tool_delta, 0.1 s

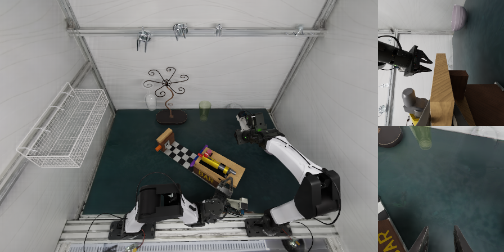R 271 707 538, -18 78 60, 96 1 27, 31. L 196 750 307, 57 3 82, 0 100 -4, 19. Camera 887, 1 76 65, 100 -1 0

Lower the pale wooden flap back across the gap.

R500500500500500500501 L491464498502501478496
